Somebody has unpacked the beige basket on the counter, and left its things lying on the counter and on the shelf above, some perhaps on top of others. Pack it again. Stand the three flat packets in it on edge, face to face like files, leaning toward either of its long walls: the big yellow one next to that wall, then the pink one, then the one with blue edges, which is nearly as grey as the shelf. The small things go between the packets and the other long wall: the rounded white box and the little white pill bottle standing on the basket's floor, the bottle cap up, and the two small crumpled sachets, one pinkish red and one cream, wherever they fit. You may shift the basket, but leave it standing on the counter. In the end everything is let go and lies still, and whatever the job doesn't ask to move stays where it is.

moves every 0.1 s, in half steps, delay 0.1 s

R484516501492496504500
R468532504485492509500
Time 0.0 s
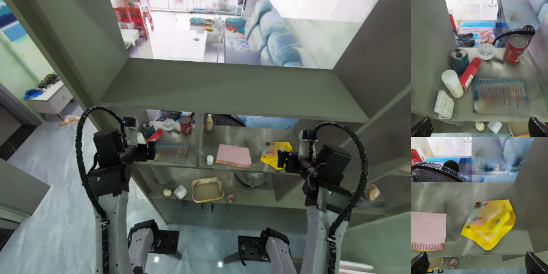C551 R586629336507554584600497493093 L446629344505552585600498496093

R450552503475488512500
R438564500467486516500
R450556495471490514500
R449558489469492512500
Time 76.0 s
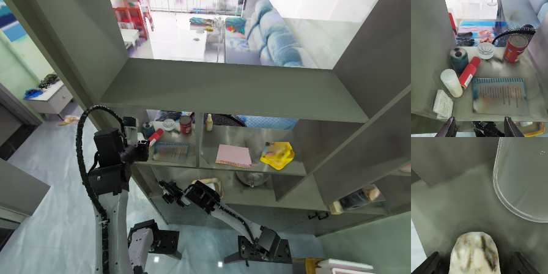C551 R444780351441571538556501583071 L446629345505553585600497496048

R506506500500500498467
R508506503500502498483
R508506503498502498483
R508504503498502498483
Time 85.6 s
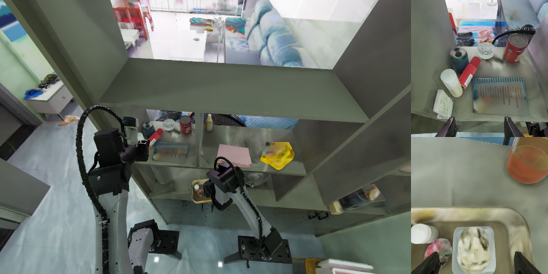C551 R518755355489572568599500516072 L446629345505553585600497496048

R496492500
hold
R504502498
hold
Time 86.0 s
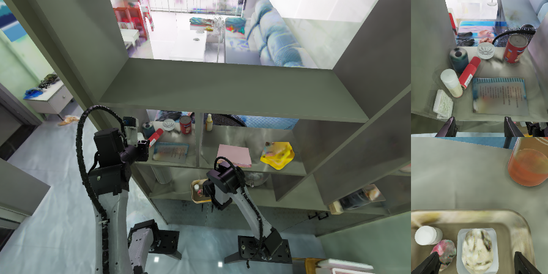C551 R518753355489572568599501516072 L446629345505553585600497496048

hold
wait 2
R498492492498494492500
R497486482493488486500
R494474470488478475500
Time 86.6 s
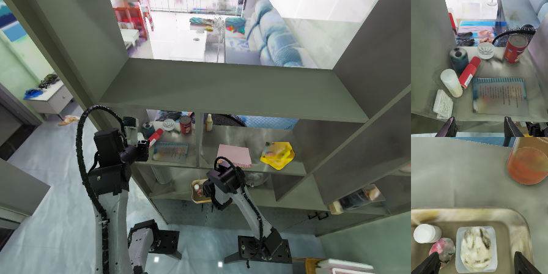C551 R518753354489573567599500516072 L446629345505553585600497496048

R494468460484470469500
R497466450480464463500
R503470444475462459500
R508472435471460458500
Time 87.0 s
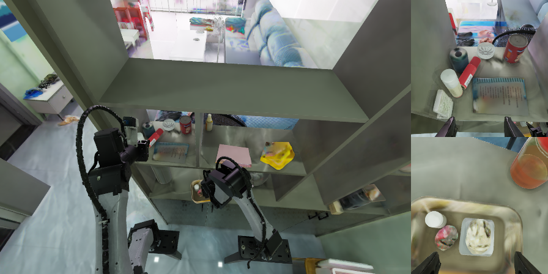C551 R516746351490576564596491526072 L446629345505553585600497496048

R512472431469456458500
R517466427467454458500
R519462425465454460500
R521458425466454462500
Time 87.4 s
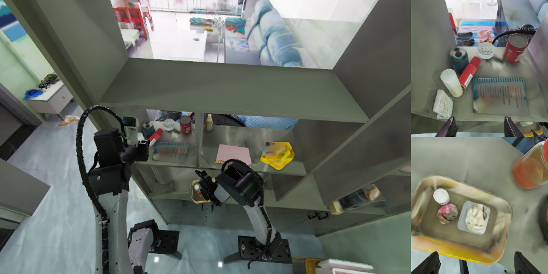C551 R516736344493584554585477546072 L446629345505553585600497496048

R523454422464454464500
R531452422464454466500
R535450420462456468500
R537444422462458472500
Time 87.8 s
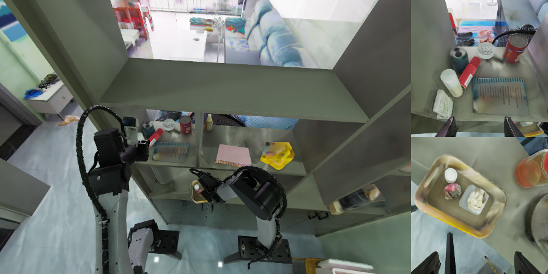C551 R517724337496590544571472564072 L446629345505553585600497496048

R537438424462460476500
R540428433465468482500
R540420441467474486500
R549408455470486494500
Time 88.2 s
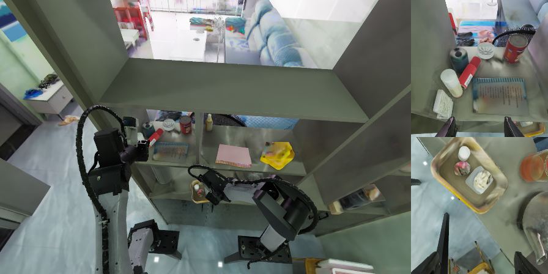C551 R522712328497594533557474578072 L446629345505553585600497496048

R558402462472496496500
R571398476474514502500
R575398483476526507500
R578408495479536509500
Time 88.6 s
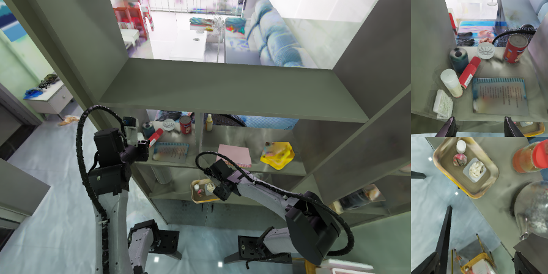C551 R529696327497596529558478578072 L446629345505553585600497496048

R574418501481540511500
R571430514485542513500
R570438526487544515500
R564452534491542515500
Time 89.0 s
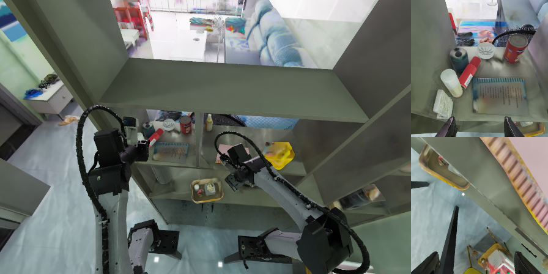C551 R544680332499596527578484561072 L446629345505553585600497496048

R557462543495536514500
R549476543495532514500
R547486549495528514500
R548490555497526514500
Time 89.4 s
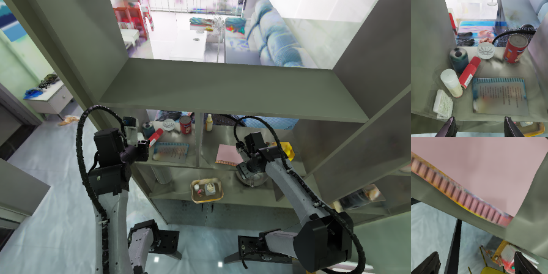C551 R556672340500596529590487542072 L446629345505553585600497496048

R548488561499524514500
R533494548499516514500
R533496552501514514500
R538498556503516514500
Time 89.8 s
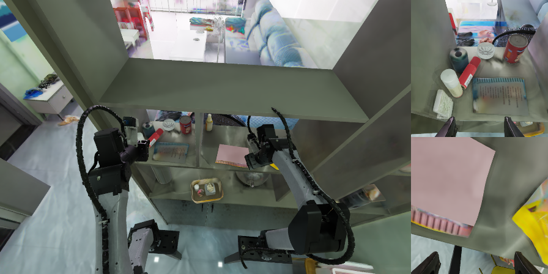C551 R565670347502595530595489529072 L446629345505553585600497496048

R548496569505518514500
R536496560505512514500
R536498562507512514500
R540498564509510513500
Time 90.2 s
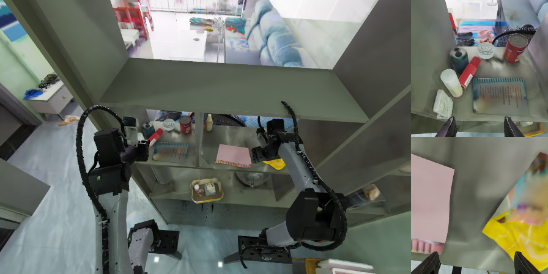C551 R573670354502595531598492519072 L446629345505553585600497496048

R553500573511514513500
R542500562509510511500
R540500564511508511500
R542500568511506513500
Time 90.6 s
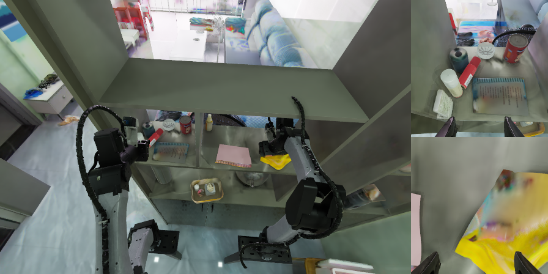C551 R582669363502594535599494509072 L446629345505553585600497496048

R555500577515510513500
R546502563511508511500
R544502563513506509500
R542500566515504509500
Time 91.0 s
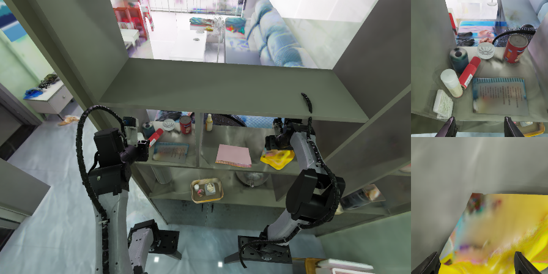C551 R591669370503592539600496502072 L446629345505553585600497496048

R544498569517504509500
R542502562513504509500
R532506556510502507500
R521510553510500507500
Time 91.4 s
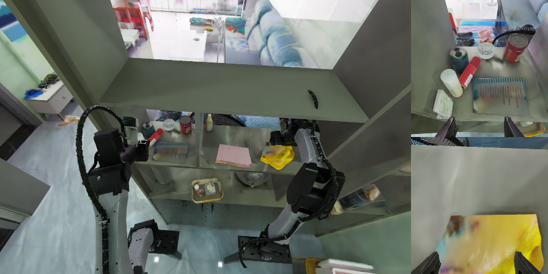C551 R599668378504590544600497497072 L446629345505553585600497496048

R515512547508500507500
R515514543506500508500
R514512539506500508500
R510510533506498506500
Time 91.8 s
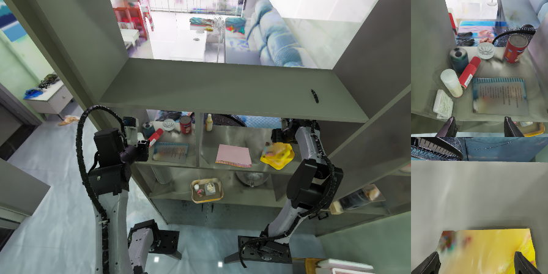C551 R601669382504588547600497496072 L446629345505553585600497496048

R506514530504498506500
R502516532504498506500
R502520534504498508500
R502522534504498508500
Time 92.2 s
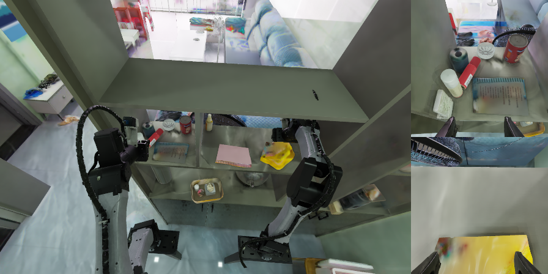C551 R602669384505588547600497495072 L446629345505553585600497496048

R500518530502498506500
R500512526504496506500
R499508524504496506500
R497508520504496506500
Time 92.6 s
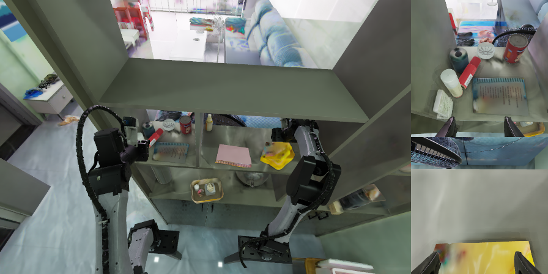C551 R603671385505588547600498495072 L446629345505553585600497496048

R497508520502496506500
R497508520502496506500
R497508516502498506500
R499508508
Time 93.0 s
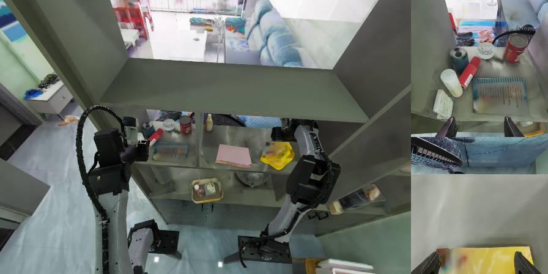C551 R602671387503587548600499496072 L446629345505553585600497496048

R498504504
hold
hold
hold
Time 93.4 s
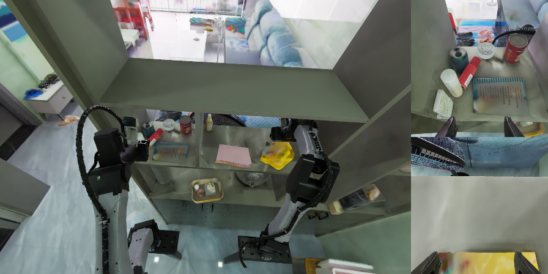C551 R602672388501587549600500496072 L446629345505553585600497496048

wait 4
R502512502
R502526506
R504538508
R504548504498502500500
R502554496
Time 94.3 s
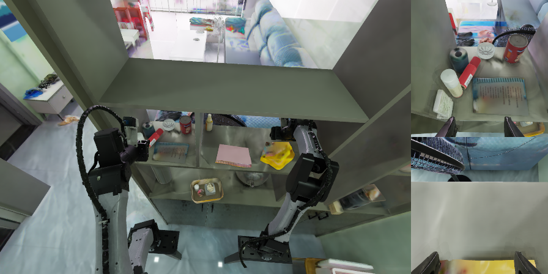C551 R603673390502586551600500496072 L446629345505553585600497496048

R499554490
R499544484
R499538480
R500530470
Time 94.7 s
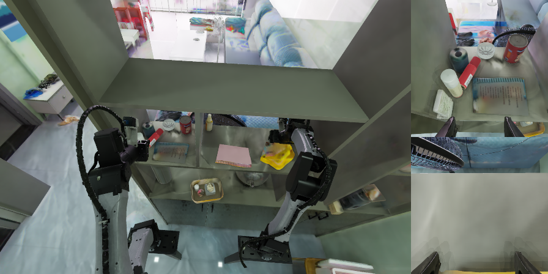C551 R603680389502587550600501495072 L446629345505553585600497496048

R498522462
R495522444494502498500
R494522428490502499500
R493524416486502501500
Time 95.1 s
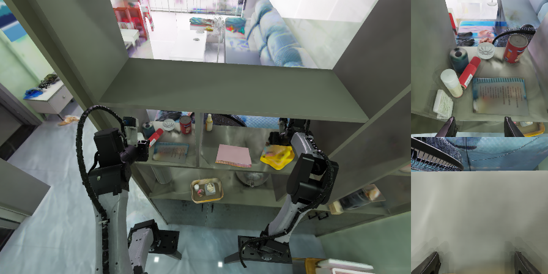C551 R603680389502584554600501495072 L446629345505553585600497496048

R493524412484500501500
R493524414484500501500
R491524414484498501500
R489524413486498501500
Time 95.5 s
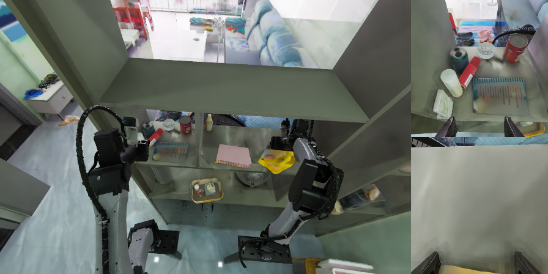C551 R603680380503584554600501493072 L446629345505553585600497496048

R487524413486498501500
R486498429486498501500
R487472447486496501500
R485450453486490497500
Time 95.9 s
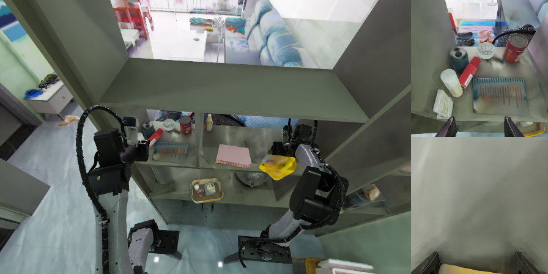C551 R603680372503585553600501492072 L446629345505553585600497496048

R487428453490486495500
R484426439499474484500
R481436423503464478500
R475456413506456474500
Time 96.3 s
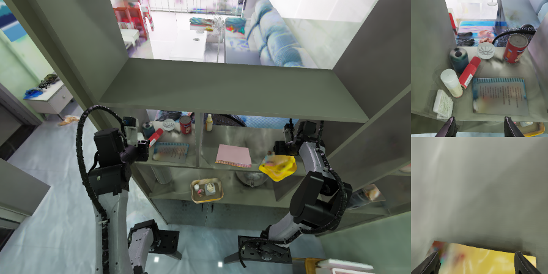C551 R602674369502587550600500497072 L446629345505553585600497496048

R472476412506452472500
R471490418506450470495
R473490428510450467495
R474486435516452463493
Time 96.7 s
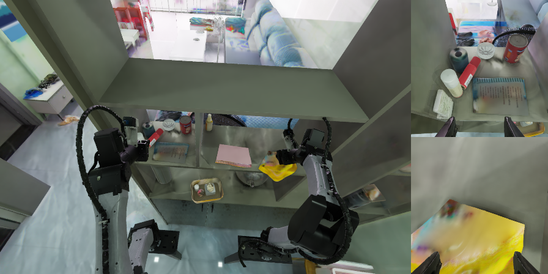C551 R600667355503584555597485517069 L446629345505553585600497496048

R476484439520452461500
R476484443519454459494
R479486447521454459500
R479490451519456457494
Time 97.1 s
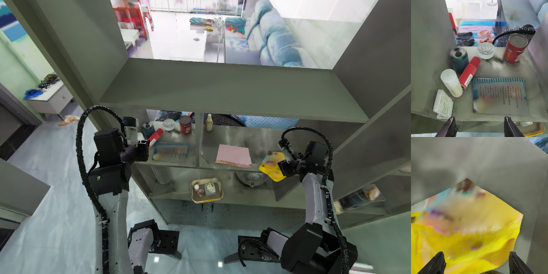C551 R597665346506578562588466534061 L446629345505553585600497496048

R479494451519458457500
R477496455519460455494
R479498457519462453500
R479500459519464451494
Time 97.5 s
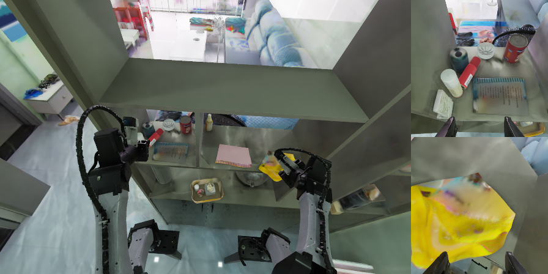C551 R595663338509570571572446544054 L446629345505553585600497496048

R482502461519466451500
R482506463517468451500
R482508467517470449500
R484512471515472449500
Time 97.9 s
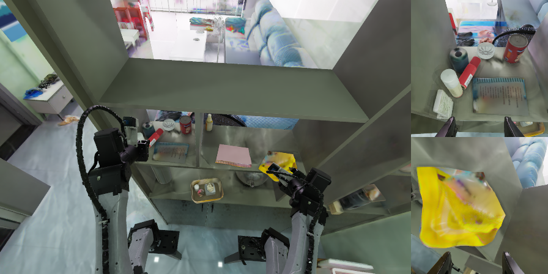C551 R593663331514560579550427546050 L446629345505553585600497496048

R486514473515474449500
R491512483510480461500
R491516487508482463500
R493516490506484468500
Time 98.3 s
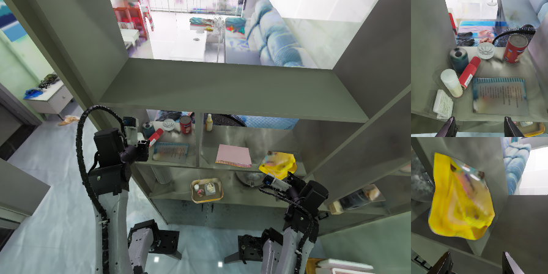C551 R592664327518550585529415544050 L446629345505553585600497496048

R493518486506486468500
R495520488506488470500
R495520490506488472500
R496520492503490476500
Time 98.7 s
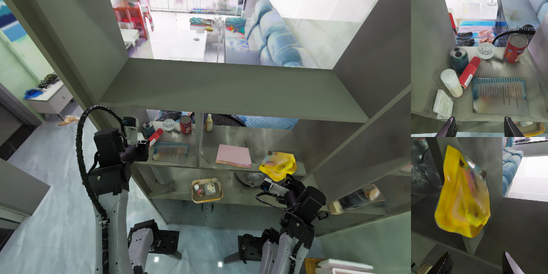C551 R592666325521545587514411542050 L446629345505553585600497496048

R496516496503492480500
R496514496503492484500
R496514496503494488500
R496512498501496492500
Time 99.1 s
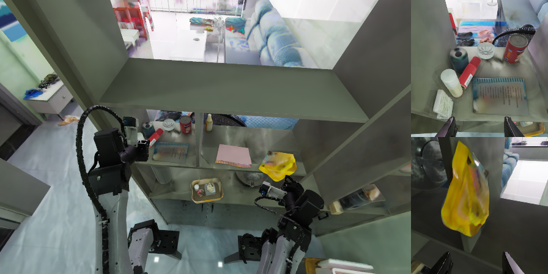C551 R592667325522542588506409542050 L446629345505553585600497496048

R494508498502496494500
R494508500502496496500
R496510498
R494510498
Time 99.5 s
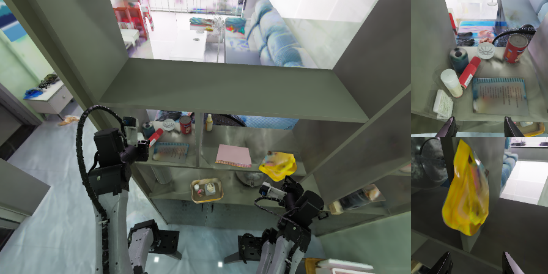C551 R592667325522541588504409541050 L446629345505553585600497496048

R494510498
R496506500
hold
hold
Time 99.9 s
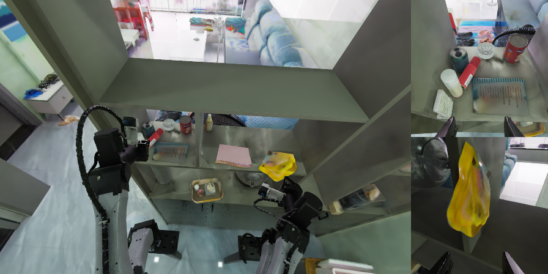C551 R591668324522541589503409541050 L446629345505553585600497496048

hold
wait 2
R498504500498502500500
R494508500498506500500
R492512502498508500500
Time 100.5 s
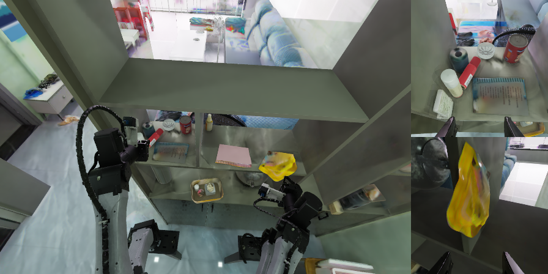C551 R591668325521540589502409541050 L446629345505553585600497496048

R496516500498514502500
R500518500498522502500
R502518500500526502500
R504520506500528502500
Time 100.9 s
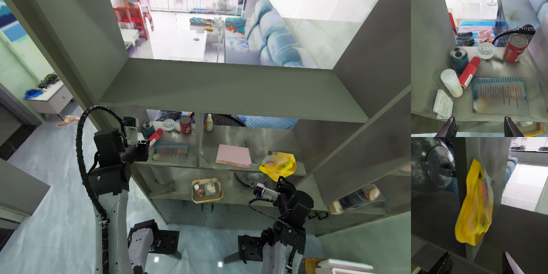C551 R586671326521541589501409542050 L446629345505553585600497496048

R517522511502532502500
R525520518502530502500
R534516524502528502500
R536506528504522500500
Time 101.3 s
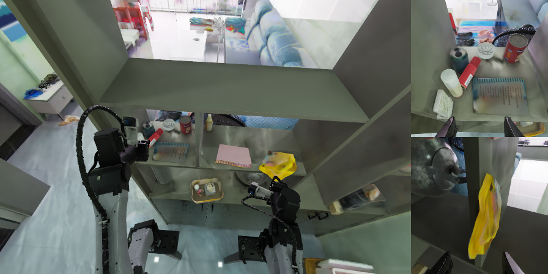C551 R584677328525544586505410544050 L446629345505553585600497496048

R532496532508516500500
R524492537512512499500
R524492537512510499500
R522494535512508499500
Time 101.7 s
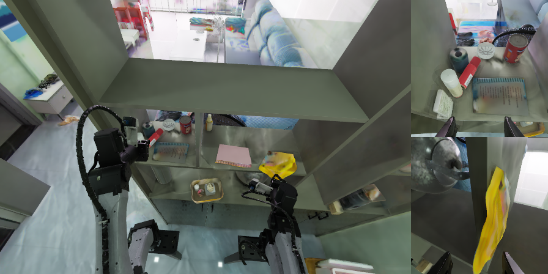C551 R587680332529546584507411546050 L446629345505553585600497496048

R522490535512508497500
R520486529512506497500
R517484523510506497500
R517484517510506497500
